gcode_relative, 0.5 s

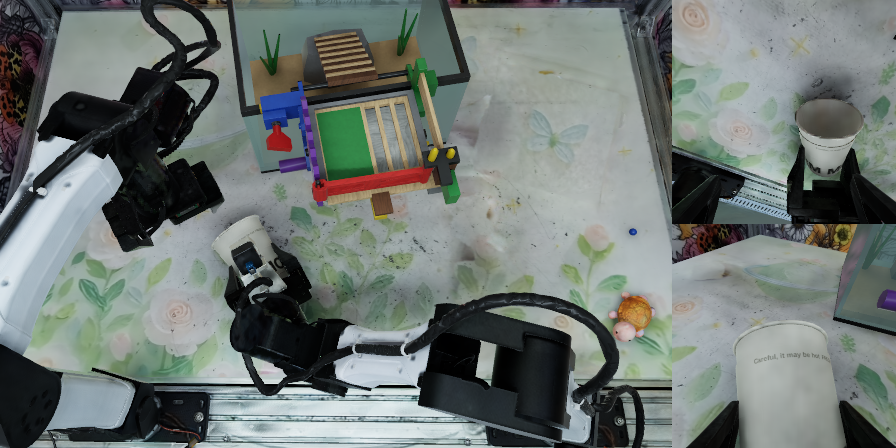R 224 141 56, 81 44 -40, 49 -87 5, 70. L 251 232 158, -3 -2 -100, 51 -86 1, 93. Camera -1 3 844, 34 2 -94, 1 -100 -2

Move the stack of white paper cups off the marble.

T1 G91 G1 X0.6 Y0.0 Z0.0 A0.2 B0.0 C-0.2 S68.6
T2 G91 G1 X0.0 Y0.0 Z0.0 A0.0 B0.0 C0.0 S94.0
